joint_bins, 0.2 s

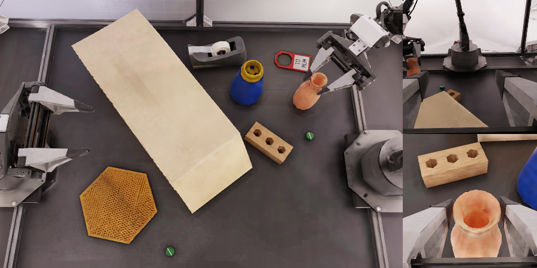R joints -83 9 40 51 88 -145, 190 -279 118, -54 71 -44, 80 60 -1, 41. L joints 0 -57 69 2 -15 -1, 0 177 317, -1 -100 5, -100 1 -1, 61. Camera -148 -5 773, 30 0 -95, 1 -100 1

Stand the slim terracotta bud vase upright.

128 130 128 128 126 126 0 128 128 128 128 128 128 255
